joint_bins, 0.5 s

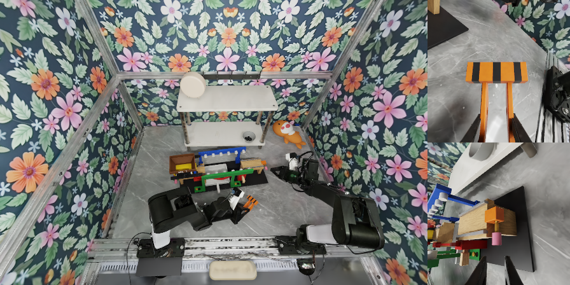R joints -9 78 29 7 -44 24, 329 -242 105, 62 60 -51, 8 -69 -72, 20. L joints -65 104 24 57 7 -30, 149 -74 62, 26 -88 -40, -74 -44 50, 30. Camera -125 84 908, 63 -1 -78, -2 -100 0

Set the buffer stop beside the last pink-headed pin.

130 121 140 51 107 112 52 128 128 128 128 128 128 40
